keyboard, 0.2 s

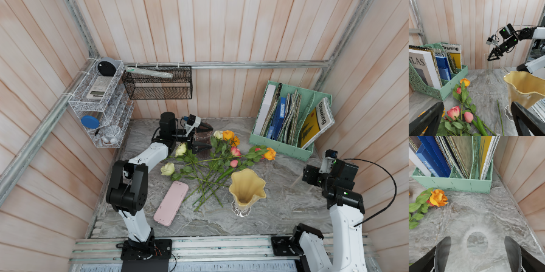R 452 697 377, 19 66 73, 96 4 -29, 76. L 17 615 495, 100 2 -8, -8 -1 -100, 92. Camera 895, -1 77 63, 100 1 0

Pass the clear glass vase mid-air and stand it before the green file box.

R> d1 f14 x7
